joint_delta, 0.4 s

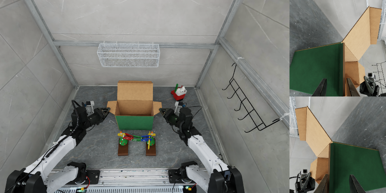R joints 10 60 33 7 -26 62, 325 -170 205, 75 59 -31, -4 -43 -90, 31. L joints -11 60 33 6 26 -61, 325 168 209, 75 -59 -31, 3 -44 90, 32. Camera -124 -42 876, 65 -2 -76, -1 -100 2

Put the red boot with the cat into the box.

R461413501411455474501 L537409494423544516499
